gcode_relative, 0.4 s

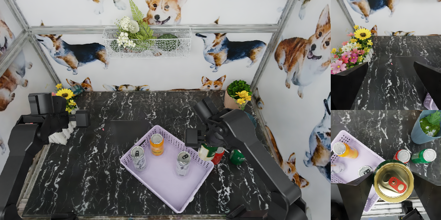R 239 -207 257, 35 -2 -94, -8 -100 0, 61. L 355 308 289, 77 0 -64, -1 -100 0, 86. Camera -114 -44 880, 63 -1 -77, -2 -100 -1

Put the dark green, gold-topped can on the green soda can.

T1 G91 G1 X5.8 Y-75.0 Z-16.8 A-0.2 B1.1 C-7.3 S19.6
